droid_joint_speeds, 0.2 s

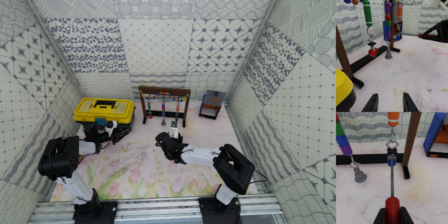R joints 48 95 50 2 53 35, 356 -98 142, 89 -19 -42, -19 -98 3, 18. L joints 8 105 39 46 74 20, 378 192 139, 39 -92 -9, -92 -39 1, 31. Camera -97 -28 876, 64 -4 -77, -4 -100 2

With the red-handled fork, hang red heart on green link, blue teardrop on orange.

[0.03, -0.09, -0.14, 0.05, -0.01, -0.01, 0.96, 0.00, 0.00, 0.00, 0.00, 0.00, 0.00, 0.64]
